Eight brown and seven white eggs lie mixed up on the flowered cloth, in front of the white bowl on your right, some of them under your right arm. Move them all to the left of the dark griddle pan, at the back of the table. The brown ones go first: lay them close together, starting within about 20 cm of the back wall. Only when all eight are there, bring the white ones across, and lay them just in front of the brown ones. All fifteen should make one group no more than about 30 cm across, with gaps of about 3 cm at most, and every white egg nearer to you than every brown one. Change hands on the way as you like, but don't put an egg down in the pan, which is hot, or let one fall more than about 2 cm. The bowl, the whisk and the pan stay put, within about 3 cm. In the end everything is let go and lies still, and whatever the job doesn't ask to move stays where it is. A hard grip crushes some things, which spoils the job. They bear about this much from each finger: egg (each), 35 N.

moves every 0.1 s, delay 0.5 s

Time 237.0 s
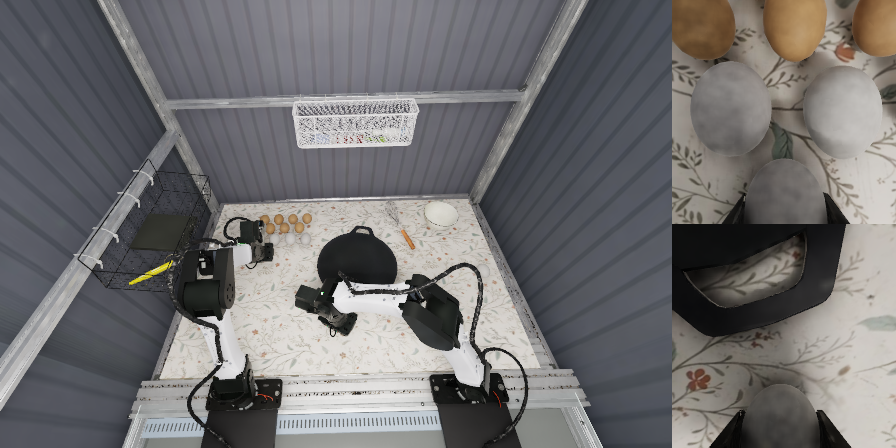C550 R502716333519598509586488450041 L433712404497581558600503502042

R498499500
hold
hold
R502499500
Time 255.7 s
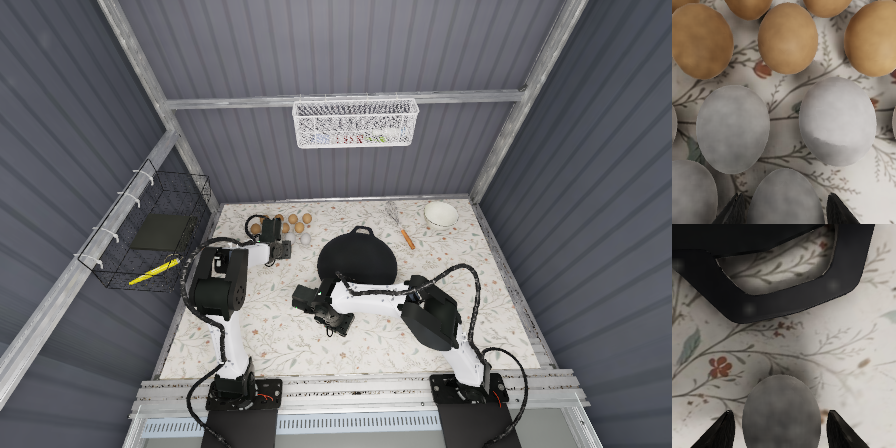C550 R499715334516598511587491452055 L448711406497580560600502502050

R499477496 L502474475500502500500
R500471494 L502467468500503499500
R504466493500498499500 L507472461500505499500
R509464492 L512481457499508498500
R518465495500497499500 L520495453498510498500
R524466498500497500500 L526501453498512498500
R530472501501496500500 L530505455498512498500
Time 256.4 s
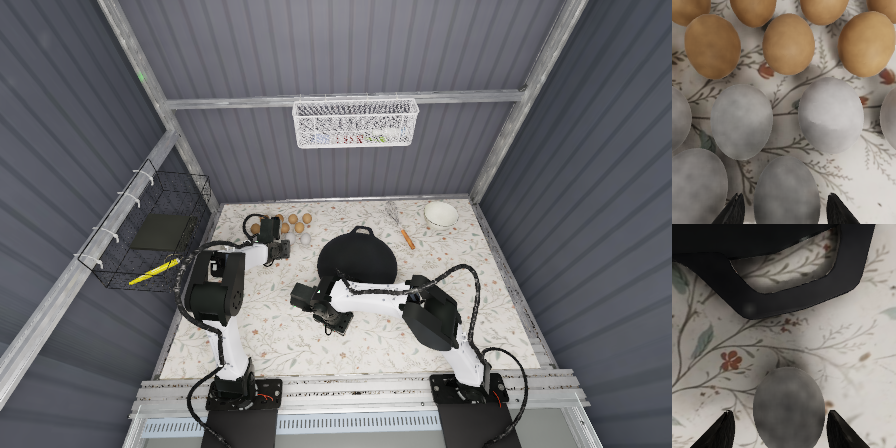C550 R498713334515598511587492452055 L448707404497579561600502502050

R537481502500495499500 L531504458500512497500
R541490505500496497500 L531502461501512497505
R539494508500496498500 L530502461502511496505
R536494509501495499500 L530501463503511496500
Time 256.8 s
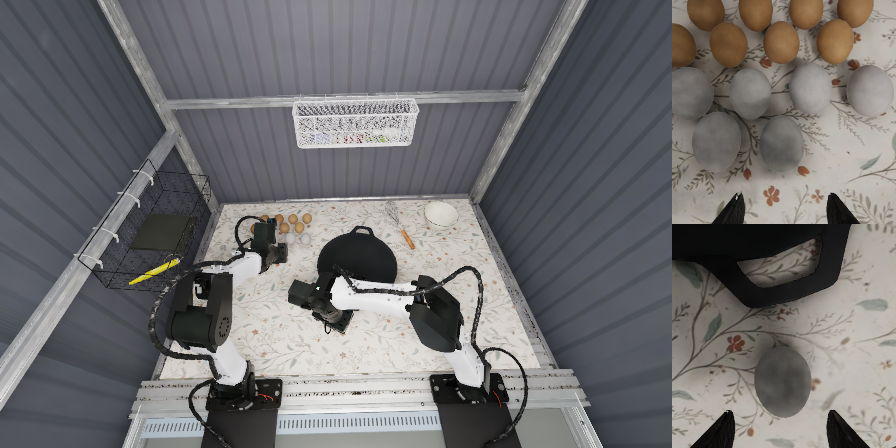C550 R498705333516598511587491452055 L450697393500576565600501498050

R534494509501494500500 L530501463503510496500
R533494509502494501500 L529501463503510496500
R532494509502494501500 L528501463502510495500
R532495509502494501500 L527502462502509495500
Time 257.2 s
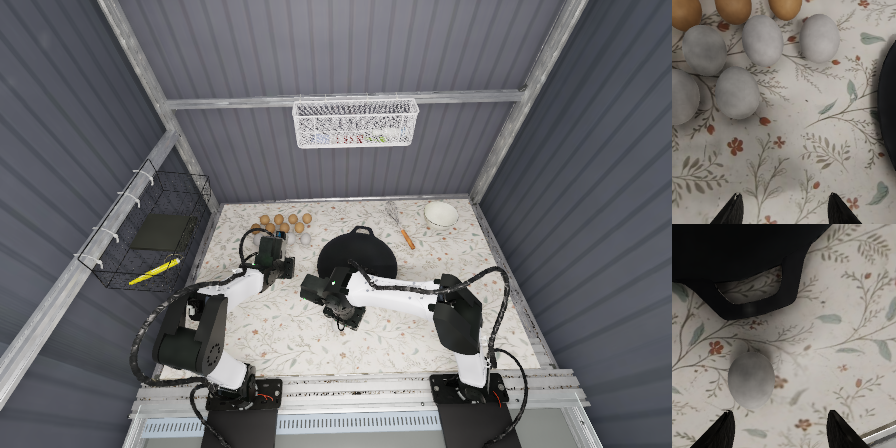C550 R506700333516598511589491454055 L458698381507577564599500489052

R532496509502494501500 L527503462502509496500
R532496509502494501500 L527505462501509496500
R533497509502494501500 L524505463501508496500
R532496509502494501500 L522505464501506497500
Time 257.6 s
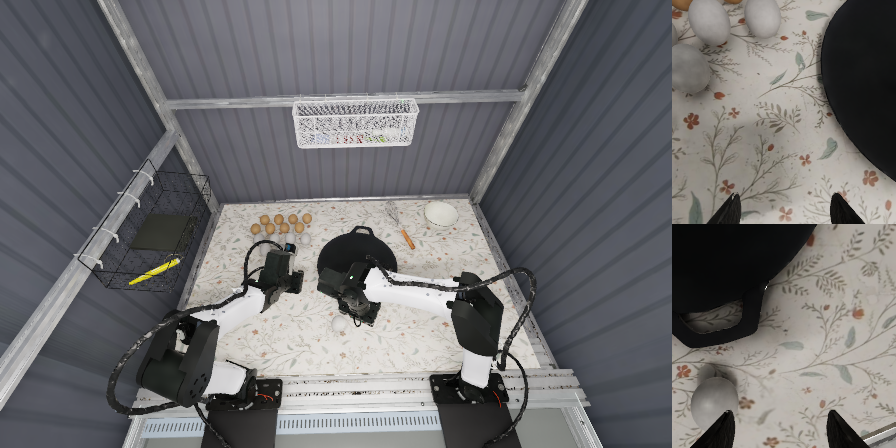C550 R518700335518598511589489457055 L468697368517574565597498477055

R532497508502494500500 L522505463502506497500
R531497508502494500500 L521505464501506497500
R532498508502493500500 L519506464501506497500
R533499508502493500500 L519506465501505497500
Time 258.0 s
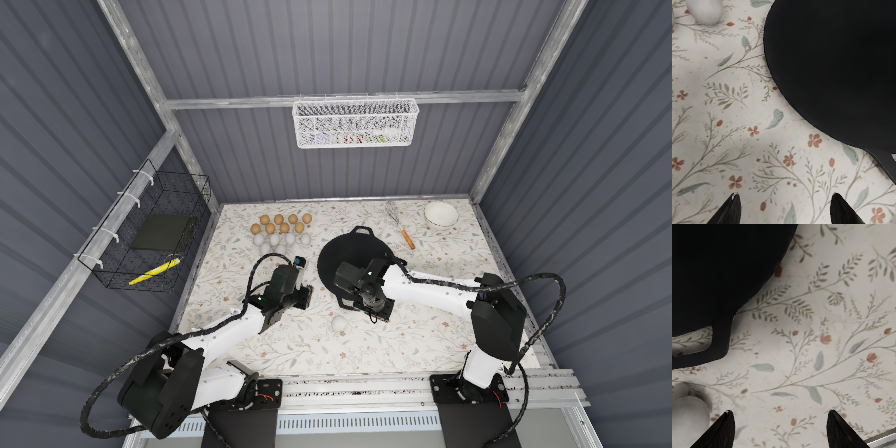C550 R527699337517598511591489459055 L478696356528572564594494466055

R531499507502493500500 L518508465501505498500
R522499505501494501500 L510508477
R518499504501494501500 L506507482500501499500
R517500503501495501500 L505506484501500499500
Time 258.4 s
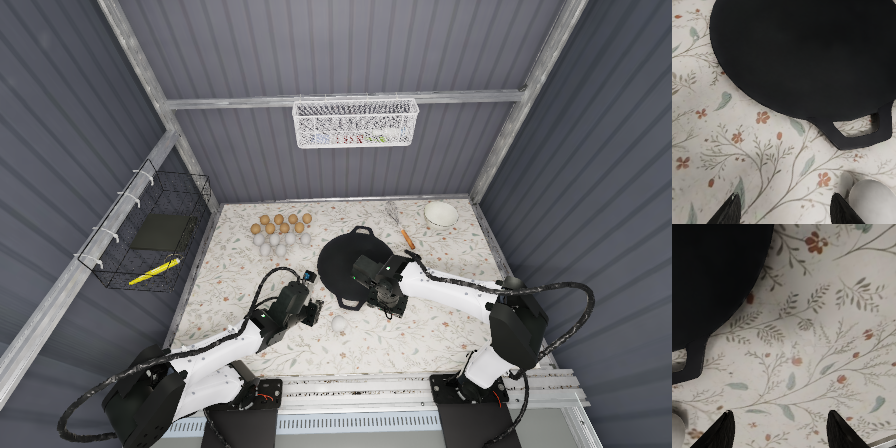C550 R537698340516598512592490461055 L487696344537569562589492456055

R517500502501495501500 L507506482501501499500
R515500502501496501500 L506506483501502499500
R511500501501496501500 L503506488
R509501500501496501500 L501506490
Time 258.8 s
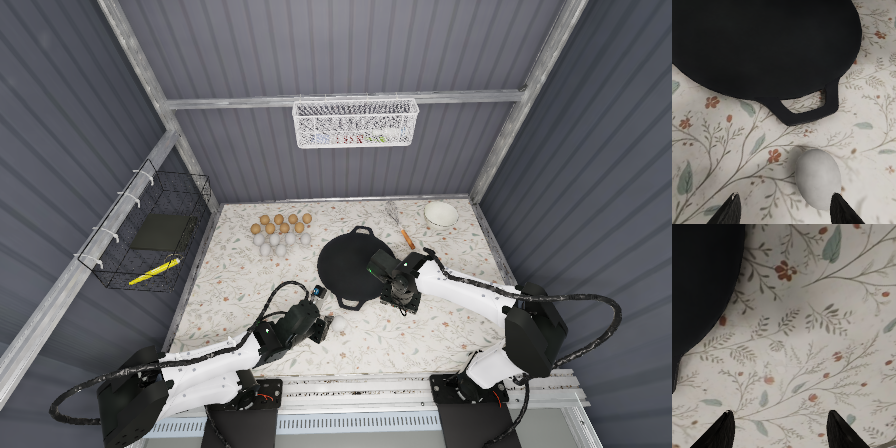C550 R545698342516598513593490464055 L494696333544567560585490449055

R508501500501497501500 L501506491500500500500
R508500500501497501500 L500507492
R508500500 L499507492
R508500500 L500507491500501501500
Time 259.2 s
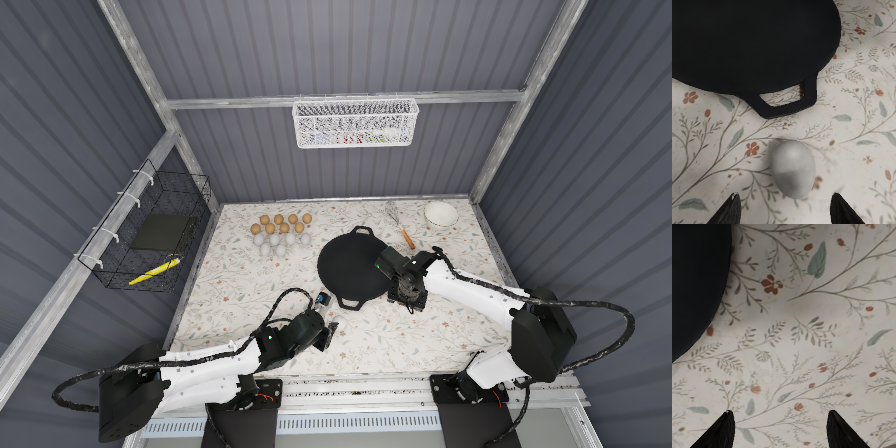C550 R549698343516598514593490465055 L497696328547566559583489446055

R508501500 L499508493
R506501499 L497508496
R504501499 L496508497
R502500498 L496508498
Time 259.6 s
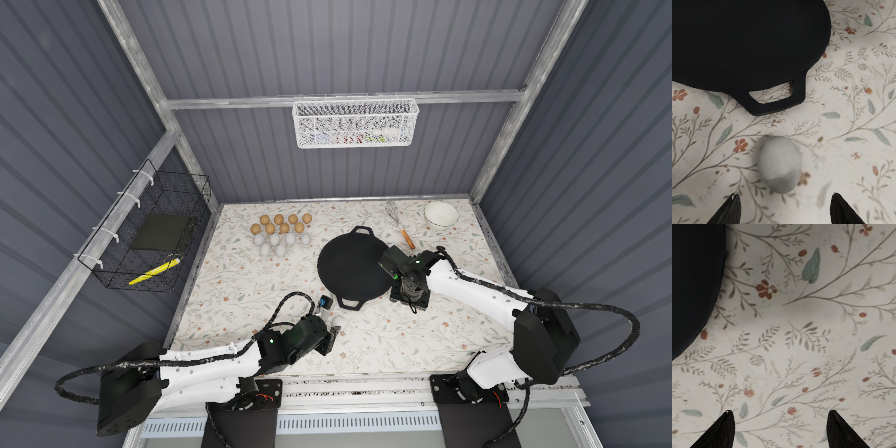C550 R551698344516598514594489467055 L499695325548565559583488445055

R502500498 L496508498
R502500499 L495508498
L496508498
L497506498
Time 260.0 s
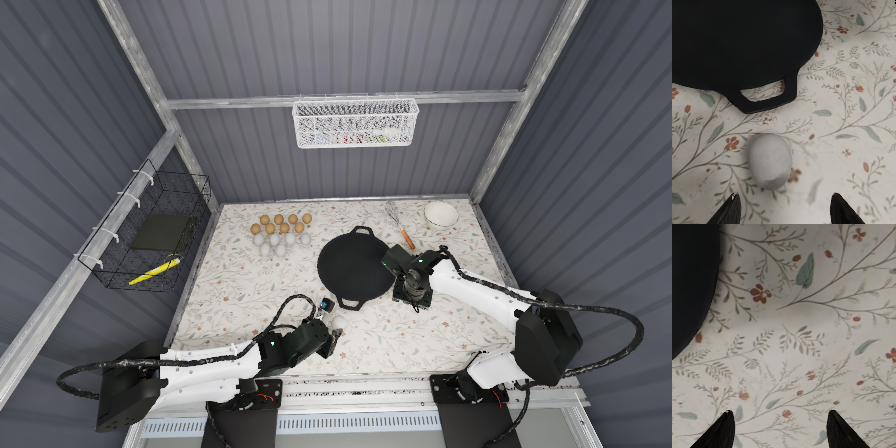C550 R553698344516598514594489467055 L500695324549564558582487445055

L499503499
hold
hold
hold
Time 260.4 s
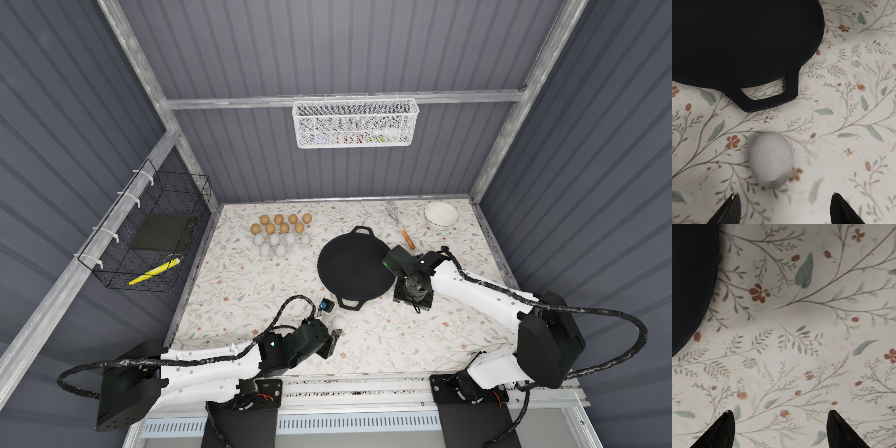C550 R553697344516598515594489468055 L500696324549565559582488445055

hold
hold
L502508505499498503500
L506516510497497506500
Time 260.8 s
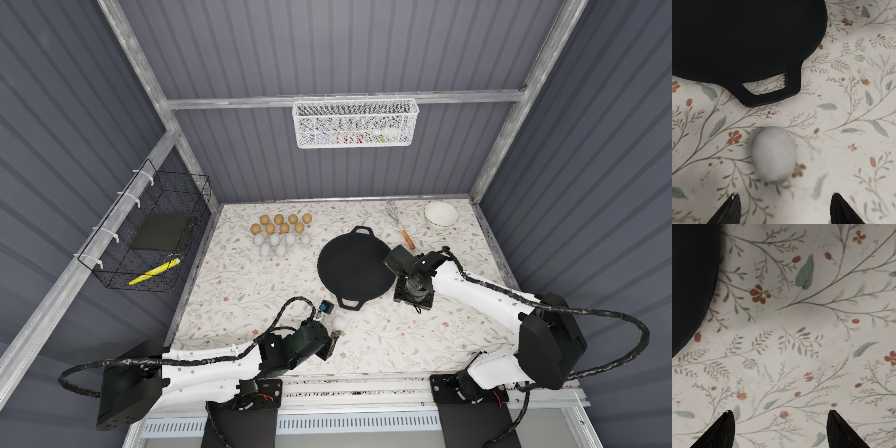C550 R554698344515598515594490469055 L499697323548565559583489445055

L509523516495494510500
L515520521495492510500
L519511526497492507500
L517510525497492507500
L511506520498494505500
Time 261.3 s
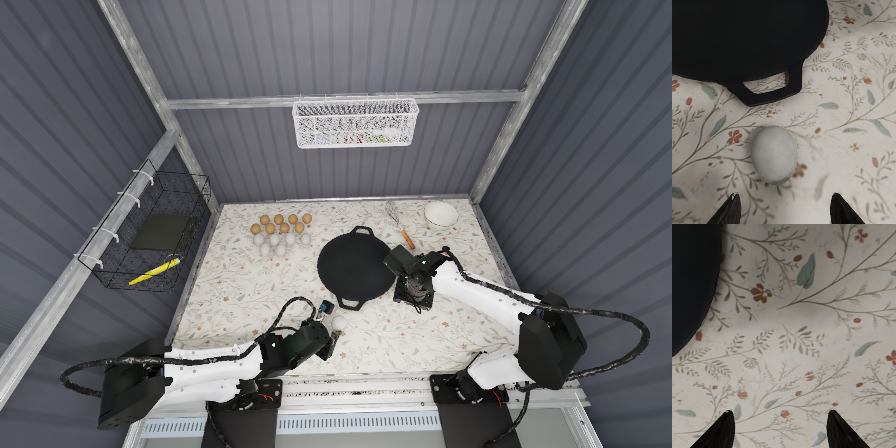C550 R553698344515598515595491469055 L499700323546567558583491445055

L507504515499495504500
L502500510499497502500
L500498507500497502500
L500497506
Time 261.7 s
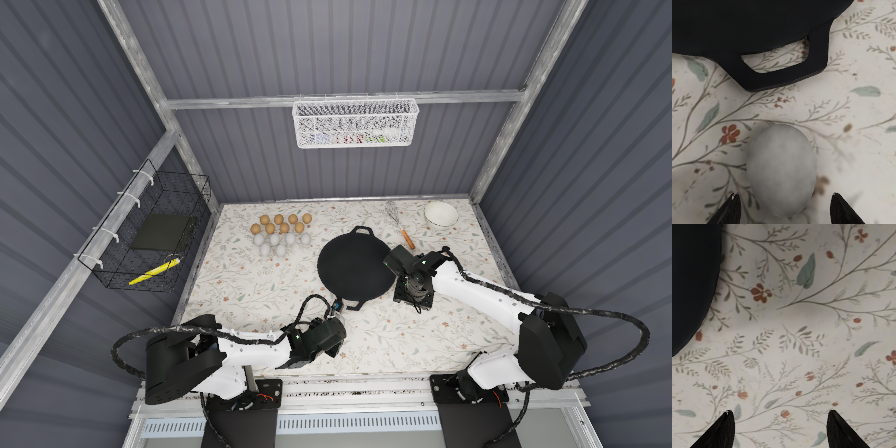C550 R553698344515598515595491469055 L502710328532577555587500450055

L501496505
L500497505500499501495
L500497504499499501495
L500498504499499501494
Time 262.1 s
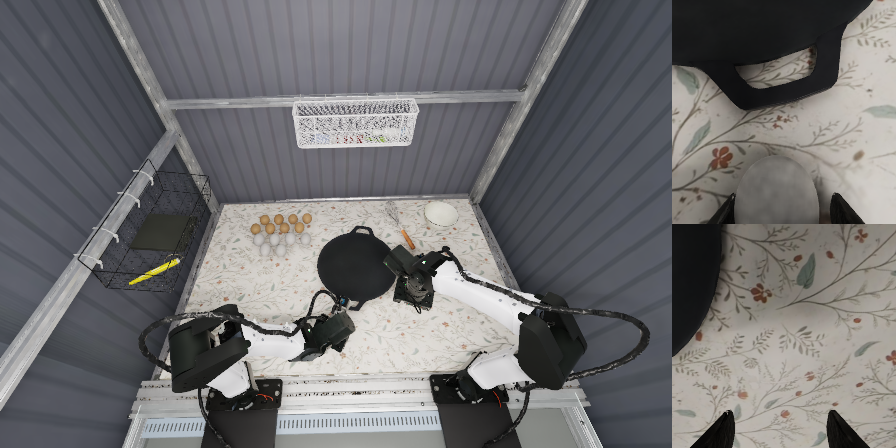C550 R553698344515598515595491469055 L505713331527579555588502453055

L499499502499499501494
L499501500499500501494
L498502499499500501494
L499501499500500501494
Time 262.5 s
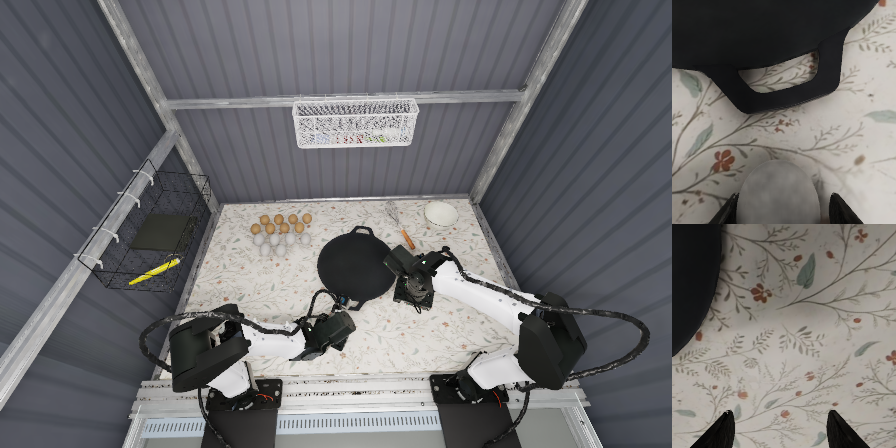C550 R553698344515598515595491469055 L505712332527579555589502454052

L500501499500500500494
L501500499500500500494
L501500499500500500495
L501500499500500500495
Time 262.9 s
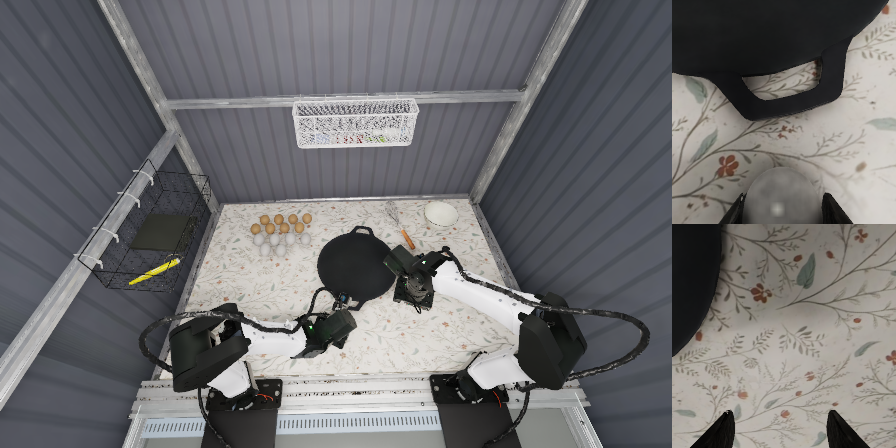C550 R553698344515598515595491469055 L505712333526579556589503455044

L500489500500500500507
L499479501
L495469509500499499500
L492461517501497497500
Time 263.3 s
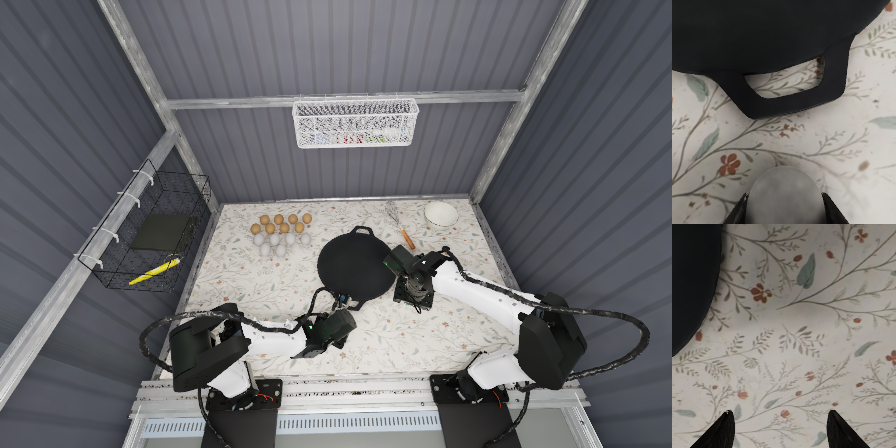C550 R553698344515598515595491469055 L505712333525579555589503455041

L485469526501496498500
L481480529501496499500
L479491530500497500500
L480494531501497499500
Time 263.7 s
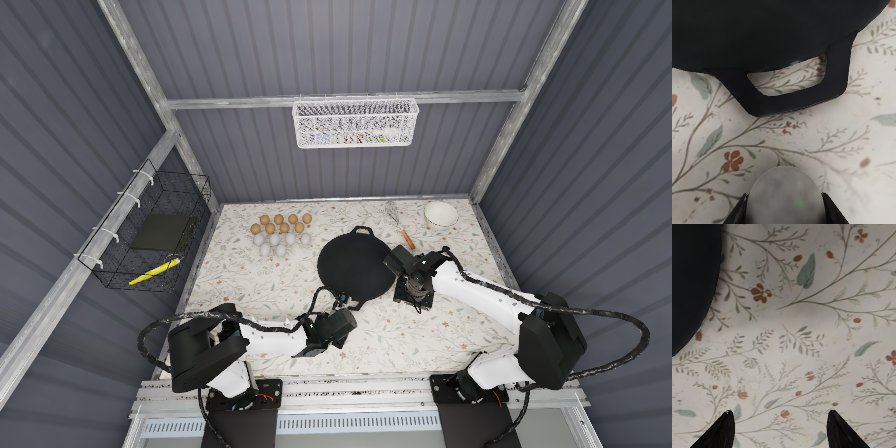C550 R553698344515598515595491469055 L504710333524580555589505455041

L484492534502498498500
L487492536502498497500
L490491539503498496500
L491491539504498495500
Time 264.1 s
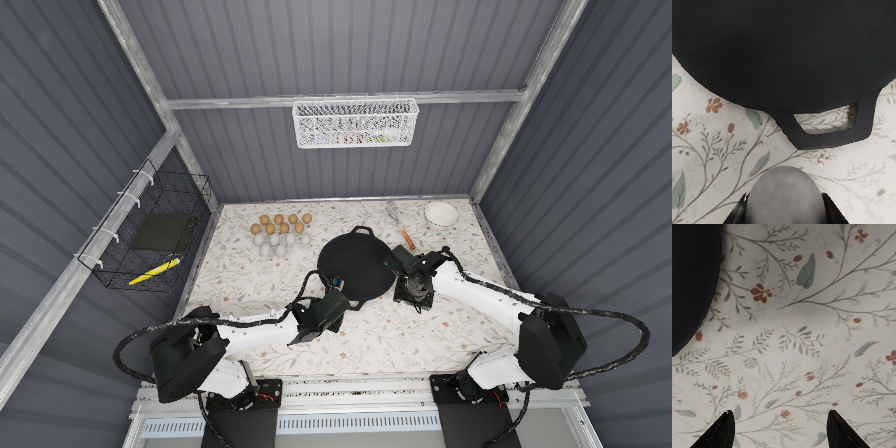C550 R553698344515598515595491469055 L500702341521579558593503462041

L491490540505499495500
L491490541505499495500
L491489543505498495500
L492488544506498495500
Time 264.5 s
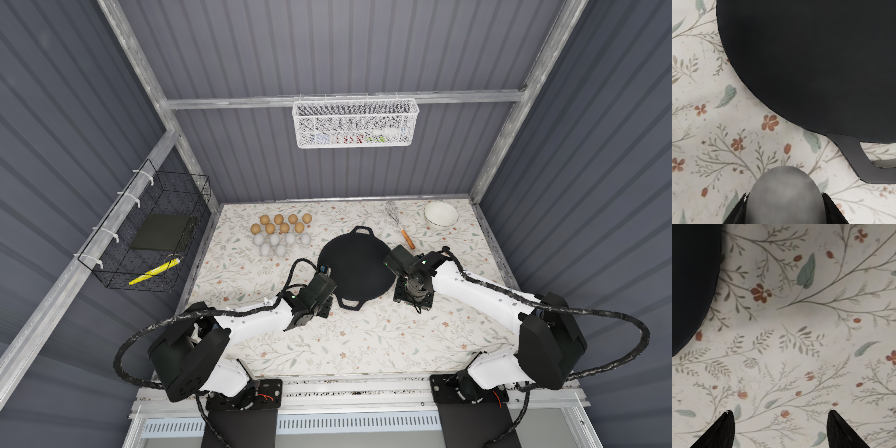C550 R553698344515598515595491469055 L489703353513581558596505472041

L492488544506498495500
L491489544506498496500
L491489545506498496500
L490488545506497496500
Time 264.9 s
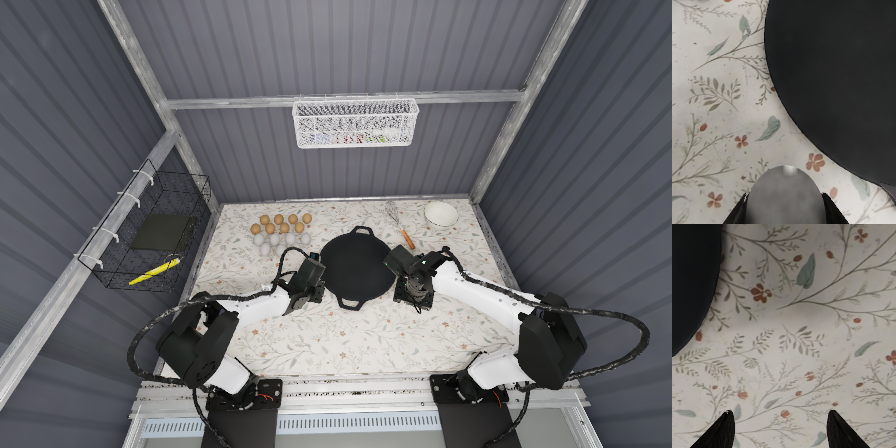C550 R553698344515598515595491469055 L482704364509581559598505479041

L490488545506497496500
L489488545506497497500
L489492545505497497500
L489495543504496498500
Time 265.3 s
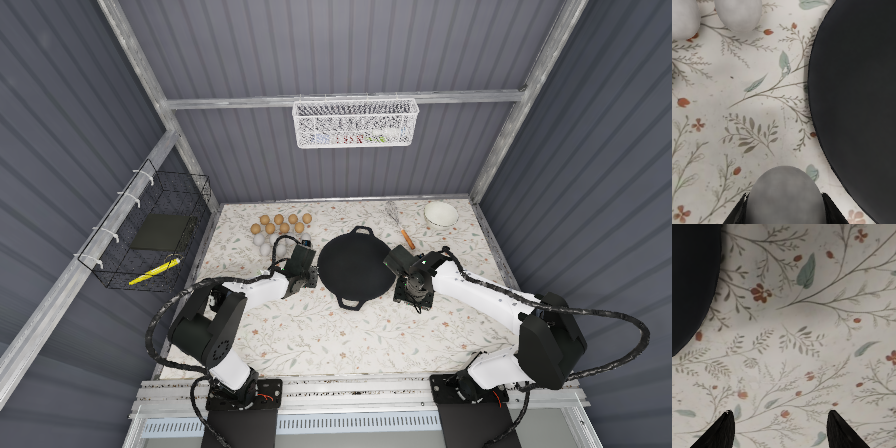C550 R553698344515598515595491469055 L476704375506580560599504486041

L493495531503498498500
L495500524502499498500
L496503519501499499500
L496506519501499499500
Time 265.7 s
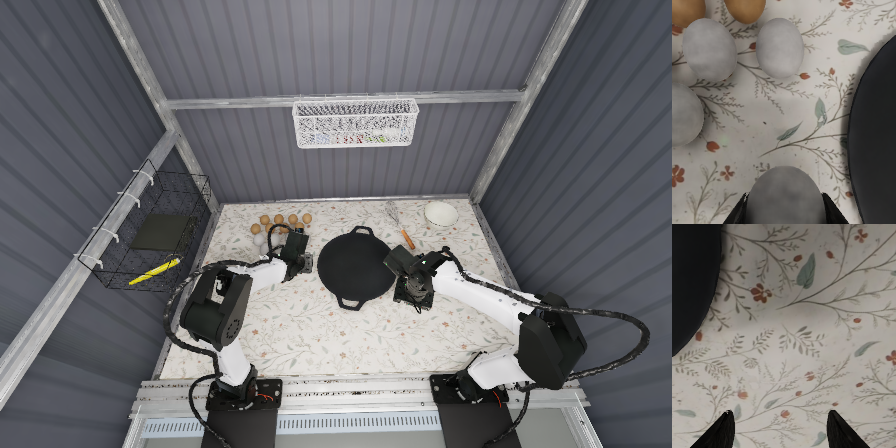C550 R553698344515598515595491469055 L470703390501579561600503494041

L496506517500499499500
L497504514
L499501512
L500501510502500499500
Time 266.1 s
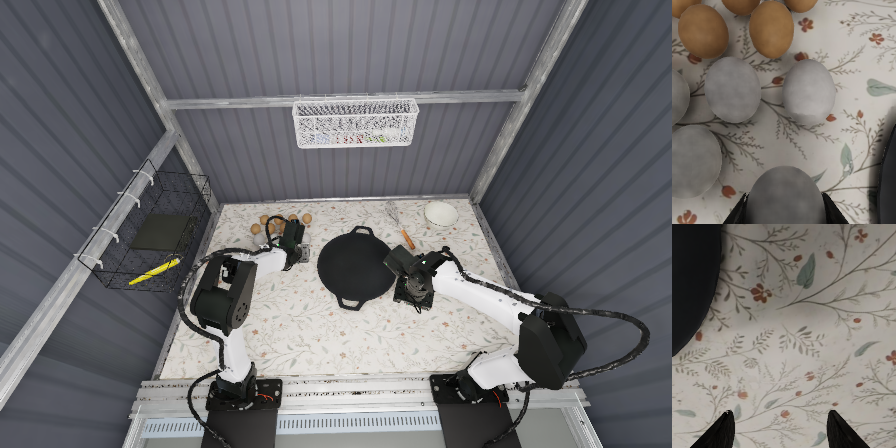C550 R553698344515598515595491469055 L466704398498579562600503499041

L501501510
L501500512503501498500
L500500512503500498500
L501498512503500498500
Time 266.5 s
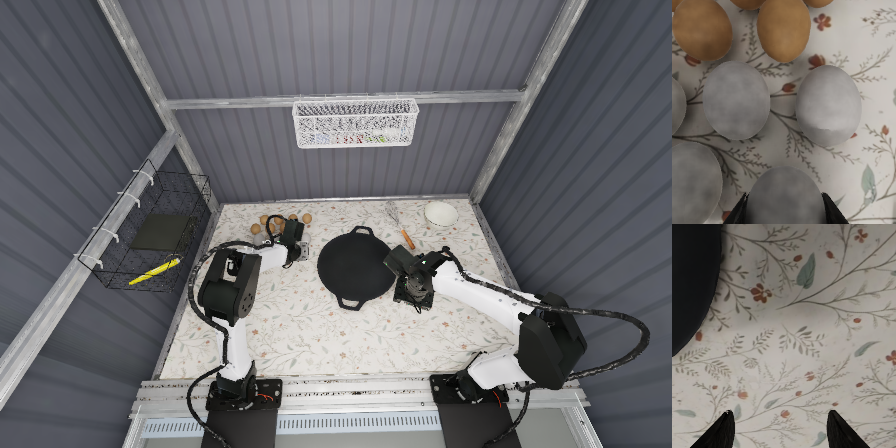C550 R553698344515598515595491469055 L464709403496580560600504502041

L502496511504501498500
L502496508503501498500
L501496507503501498500
L501496507503501498500
